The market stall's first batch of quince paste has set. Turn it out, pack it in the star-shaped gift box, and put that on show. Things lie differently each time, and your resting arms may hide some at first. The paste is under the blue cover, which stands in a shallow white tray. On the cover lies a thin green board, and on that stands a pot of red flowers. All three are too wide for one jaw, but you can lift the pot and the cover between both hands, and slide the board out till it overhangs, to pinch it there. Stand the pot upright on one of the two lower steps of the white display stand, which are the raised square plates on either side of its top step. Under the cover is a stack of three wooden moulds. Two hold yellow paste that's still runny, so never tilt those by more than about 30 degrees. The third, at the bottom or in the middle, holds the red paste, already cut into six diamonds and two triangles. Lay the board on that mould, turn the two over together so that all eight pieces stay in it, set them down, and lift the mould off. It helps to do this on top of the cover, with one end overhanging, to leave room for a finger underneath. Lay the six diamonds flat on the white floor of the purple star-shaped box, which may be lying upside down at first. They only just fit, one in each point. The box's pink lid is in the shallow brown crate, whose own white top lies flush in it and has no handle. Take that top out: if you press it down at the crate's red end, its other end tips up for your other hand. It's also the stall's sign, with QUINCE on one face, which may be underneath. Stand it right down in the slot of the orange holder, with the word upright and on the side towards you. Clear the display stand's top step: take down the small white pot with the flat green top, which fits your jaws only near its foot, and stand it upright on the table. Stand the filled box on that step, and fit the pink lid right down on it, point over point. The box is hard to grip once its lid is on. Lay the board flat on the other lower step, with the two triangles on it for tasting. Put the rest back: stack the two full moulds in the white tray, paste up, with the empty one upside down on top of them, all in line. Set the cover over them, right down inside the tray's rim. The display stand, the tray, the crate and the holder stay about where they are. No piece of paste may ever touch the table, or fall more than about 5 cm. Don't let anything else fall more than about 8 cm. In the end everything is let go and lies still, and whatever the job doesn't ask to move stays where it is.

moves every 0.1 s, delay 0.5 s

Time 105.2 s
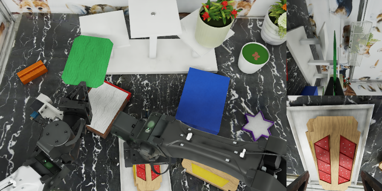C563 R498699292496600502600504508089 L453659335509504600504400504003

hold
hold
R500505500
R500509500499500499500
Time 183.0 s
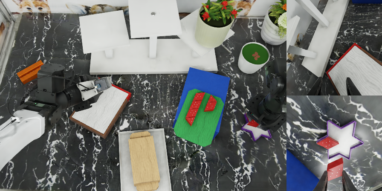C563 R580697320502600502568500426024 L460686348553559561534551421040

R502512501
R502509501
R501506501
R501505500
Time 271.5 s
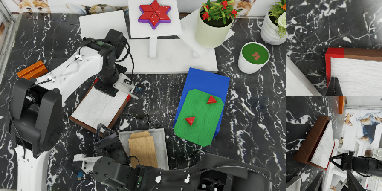C563 R464690313458530586480405524040 L472705353511599507455512412000

L499500498
L499500498
L499500498
L499500499
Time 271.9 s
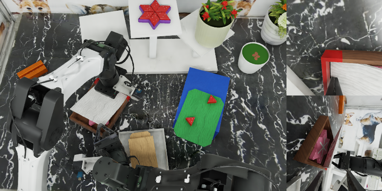C563 R464690313458530586480405524040 L472708352510599506455510411000

L499500498
L499500498
L499500498
L499500498
L499500498
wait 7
R498501506497504506500
R495502512493509511500
R492503516490513515500
R490504518489515517500
R493507519488516516500
R496510519487517515500
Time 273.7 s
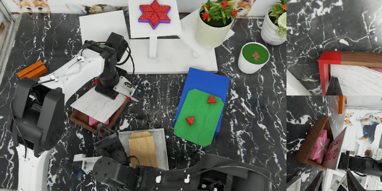C563 R464690313458530586481405524040 L471708352510599505455509411000

R498510514491512510500
R499510512492511508500
R500511511493509506500
R498510513494509506500
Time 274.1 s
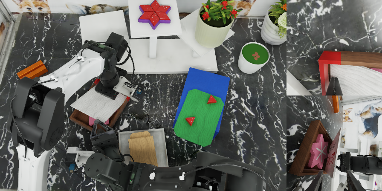C563 R460689316461530587499405532040 L471708352510599505455509411000

R500507511496507504500
R500507510497505501500
R500507510498503499500
R498506512
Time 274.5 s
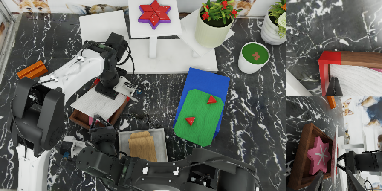C563 R459690320467533588515410540040 L471708352510599505455509411000

R498507512
R497506509
R497505505
R496504503
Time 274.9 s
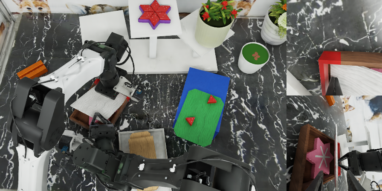C563 R458691322470535589522412542040 L471708352510599505455509411000

R497503503
R497503503
R497503503
R497504502
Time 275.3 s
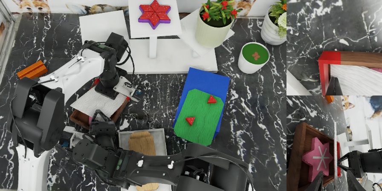C563 R458692324472535589523412542040 L471708352510599505455509411000

R499504501
R500503501
hold
hold
hold
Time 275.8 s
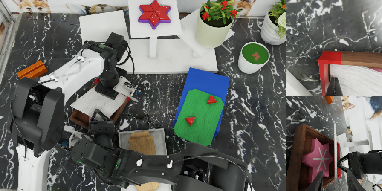C563 R458692325472536589523412542040 L471708352510599505455509411000

hold
hold
hold
hold
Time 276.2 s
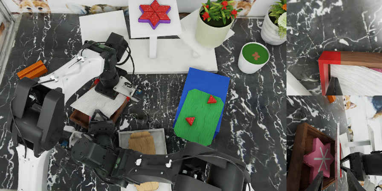C563 R458693325472537589522412543040 L471708351510599505455509411000

R500499499501500501460
R500499499500500501460
R500499499500500501481
hold
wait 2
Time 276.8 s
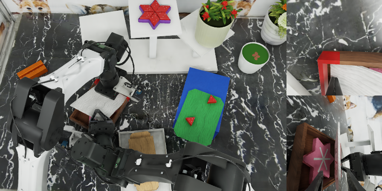C563 R458693325472537589522412543030 L471708351510599505455509411000

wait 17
L500491501
L499481501
L497466500
L497454502
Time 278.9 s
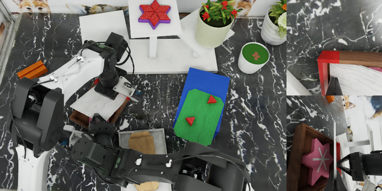C563 R458693325472536589523412542003 L471708351509599505455509411000

L499452508504499498500
L504444510508495495500
L507440507511491494500
L508448509512492494500
L510442509515487492500
L512439509516483492500
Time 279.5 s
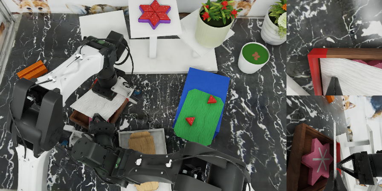C563 R458693325472536589523412542003 L469703347506600497455500411000

R501491496 L514438505517478491500
R501481492 L515438502518475490500
R502474491501499498497 L514441501518472490540
R503468490502498496497 L512446499517471490540
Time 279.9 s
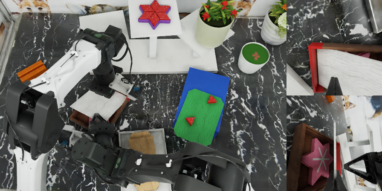C563 R458693325472536589523412542003 L468696344505600494461497408000

R503466490503497492497 L511451500516470490526
R505466492505496488497 L510453500516470490500
R506469494506494483497 L509454501517470490500
R506471495507493480497 L509454502517469490500
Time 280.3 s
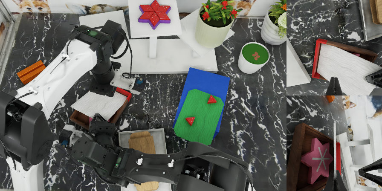C563 R459692325472538588522413544003 L470684340507600501479503402007

R504472495508491478497 L508455502518469489500
R500470495508490478497 L508456503518469488500
R497469494508489478497 L507457504518469488500
R496468495508489479497 L507457506519469487500
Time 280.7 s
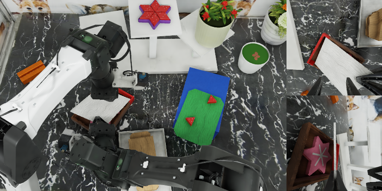C563 R460688320472543586512413547003 L471676335508599508505508400039

R496469495508489478497 L507459507519469487500
R497470494508488478497 L506460506519469487500
R497471495508488478497 L506460508519469486500
R497472495508488477497 L506461508519469486500
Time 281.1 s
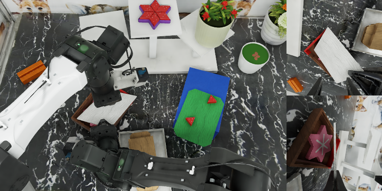C563 R464687318476548584485413546003 L472670330506599515532512406039

R496472495508488477497 L504463509519469486500
R496472496508488477497 L504464509520469486500
R497475496508488476497 L503465509520469486500
R498477497508489475497 L504465510520469485500
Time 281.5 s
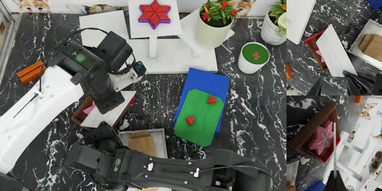C563 R465685315479553582459419542003 L472665326504597522557516419039

R499479497508489475497 L504465512520469485500
R499482498508489474497 L503467512520469485500
R501487498508489472497 L503469513521470485500
R501489499508489471497 L502470513521470485500
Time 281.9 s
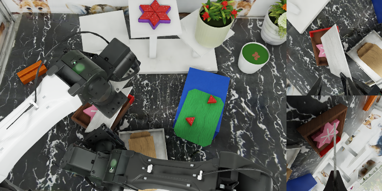C563 R466682313482556581436431534003 L472662324500596529577518439039

R501491500507490473497 L501474517520475486500
R501492501507491476497 L501477520519481486500
R501492503507492480497 L502479522518486488500
R500492503507493482497 L504478523518489488500
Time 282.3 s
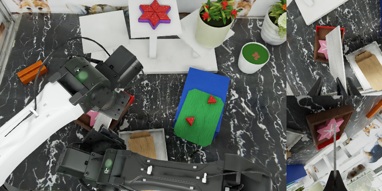C563 R467678311486559580420446526003 L472660322495593535591519463039

R497493504507495487497 L507474523517492488500
R497491504507495486497 L507473521516494488500
R499490504507494484497 L507472520516496489500
R500488504507493482497 L507473519516497490500
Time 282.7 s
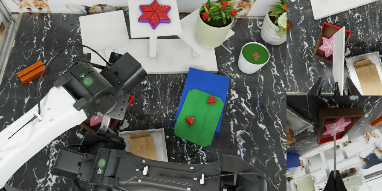C563 R468676309492561579408465517003 L470662322489592538597518483039

R499490504507494485497 L507473519515497490500
R497492504506496489497 L506472519515497490500
R495494504506497492497 L506473517514498491500
R494495504506497495497 L506478515511499493500
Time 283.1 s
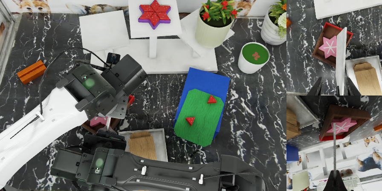C563 R470676309496561579404477513003 L470663323489591540598517489039

R494494504506498496497 L507486511508499495500
R493494504506498496497 L507493508504500497500
R493495504505498497497 L505497505
R496496503504499498497 L503499502
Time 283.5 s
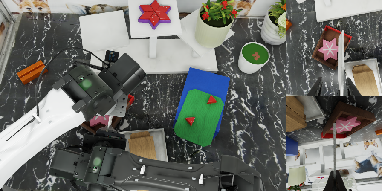C563 R471675309499562579401487509003 L470659325491589545599514492039

R499497502 L502501501
R499497501 L500503499
L500503499
L500504499
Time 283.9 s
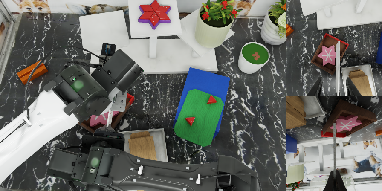C563 R470674309500559581401490507003 L471656327495586551599510494039

L500503499
L500503499
L500503499
L500502499
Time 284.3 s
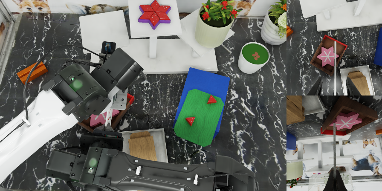C563 R470673310500557582401491506003 L472655328496585552599509494039

hold
hold
L500507502500500499500
L500514506
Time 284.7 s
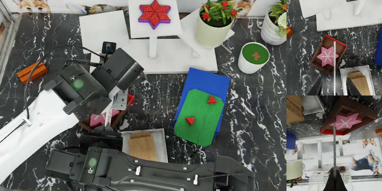C563 R470673310500557582401491506003 L472655328495585552599509494039

L500519509
L500521510
L502518510
L504516509
L504516508
L504513505
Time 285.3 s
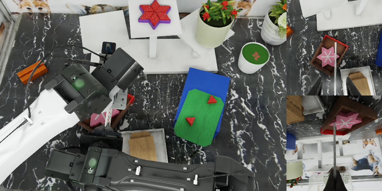C563 R470673310500557582401491506003 L471657329495586551599509495039

L503512504
L503512504
L503514504
L502515504
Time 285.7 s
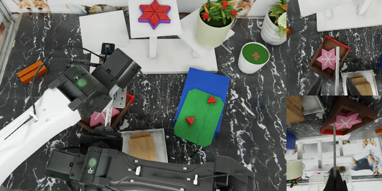C563 R470673310500557582401491506003 L470661331494585552599509496039

L502513503
L502510502
L503508501
L503507500
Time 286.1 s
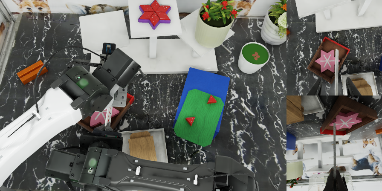C563 R470673310500557582401491506003 L471663333495585552599509495039

L502508499
L502507499
L501504499
hold
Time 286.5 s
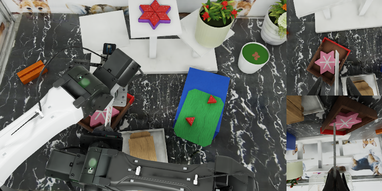C563 R470673310500557582401491506003 L471665334495585552599509495039

hold
L500500500500500499460
L500500499500500500460
L499499499500500500482
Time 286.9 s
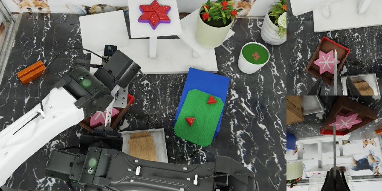C563 R469673310500557582401491506003 L471667334496586551599509494039

hold
hold
hold
hold
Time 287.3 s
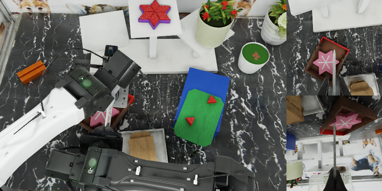C563 R470673310500558582401491506003 L471667334496586551599508494003

hold
hold
hold
R500500501500500500537
R500500501500500500537
R500500501500500500526
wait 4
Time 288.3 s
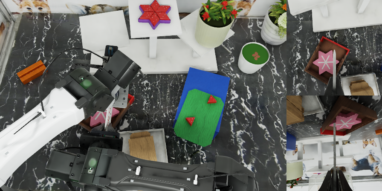C563 R470673310500558582401491506025 L471667334496586551599508493003

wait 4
R500493489 L501497499
R501486479 L503495497
R502480471 L502493496
R505481466 L501490497501501500497
R509489477500502497500 L489489506500503501497
R511498490501503496500 L477488515498506502497
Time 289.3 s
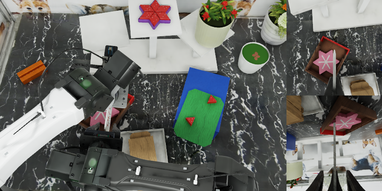C563 R469673310500557582401491506039 L471667334496586551599508493003

R511504499501503496500 L473490520497507503497
R509504502501503497500 L469491522496511503497
R507503502501502497500 L472494520495515504497
R507503502501502497500 L471497520494517504497
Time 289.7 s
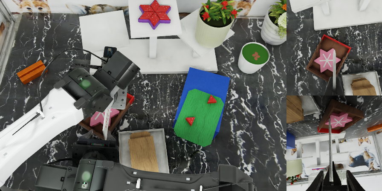C563 R466666301495558581401487504039 L470667333495587550599510493003

R505503502501501498500 L471498521494518504497
R503503502 L472501522494519503497
R502502502 L473504523493520503497
R502501501 L473506524493521502497
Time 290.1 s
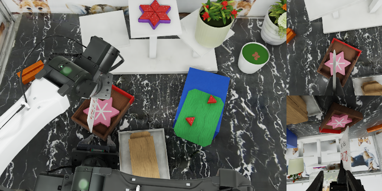C563 R467665299497558581401488504039 L459665339493588548599513491003

L473506525493522501497
L474506525493522500497
L475507526494523499497
R499498500 L476508527494524497497
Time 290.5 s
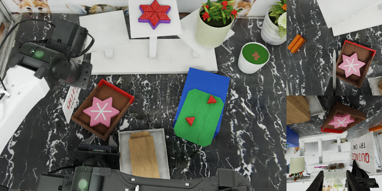C563 R469666299499558582401490505039 L444663346494590544596516478003

R499498500 L477510527495524496497
R499498500 L477511529496524495497
R499497500 L479512529497524494497
R500497500 L480512529497524493497
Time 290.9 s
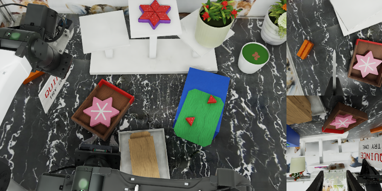C563 R469666299499558582401491506039 L431664354498592539592517464003

R500497500 L479512527499524492497
R500498500 L477513525500524492497
R500497500 L478513522501523491497
R500498500 L489511515501518492497
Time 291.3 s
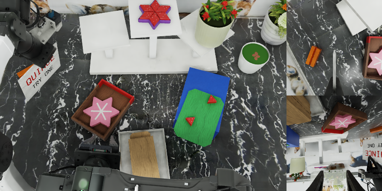C563 R469667299499558582401490506039 L421666362504594535586515451003

R500498500 L493512511501516492497
R500498500 L496512507501515492497
R500498500 L494511511503514492497
R500498500 L493513510502512492497
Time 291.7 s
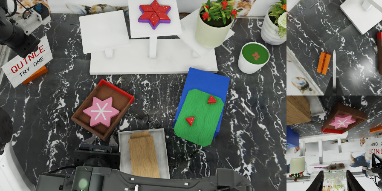C563 R469667299499558582401490506039 L408668372514593533575511435003

R500498500 L495513508501510493497
R500498500 L502514507501508493497
R500498500 L507515505500506493497
R500498499 L508516505499505493497
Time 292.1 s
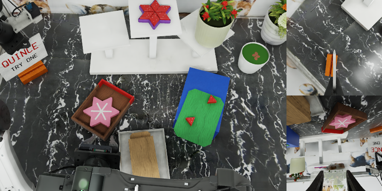C563 R469667299499558582401490506039 L404670375520592533569511428003

R500498499 L506518506499504493497
R500498499 L505520506498504493497
L504520506498503493497
L504517506499503493497
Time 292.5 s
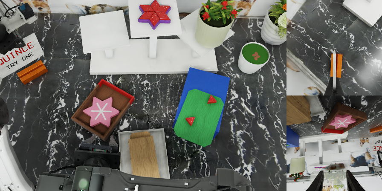C563 R469667299499558582401490506039 L399671376523592533564511424003

L506511506500503494497
L506508506501503494497
L507507506501503494497
L507507506501503494497
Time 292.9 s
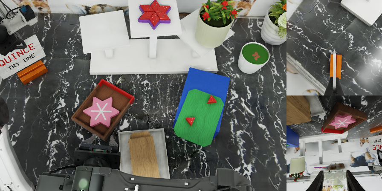C563 R469667299499558582401490506039 L400674376525592531563509423003

L507508506501502494497
L505507504500502495497
L504505503500501497497
L502502502
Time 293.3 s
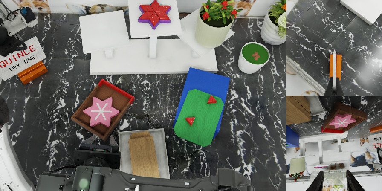C563 R469666299499558582401490506039 L399676377526592530563508422003

hold
hold
hold
hold
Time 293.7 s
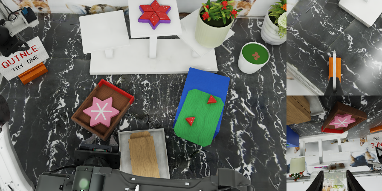C563 R469666299499558582401490506039 L400677378530591530562505421003

L498502499500500500497
L497504499499501499497
L497505498
L497507498
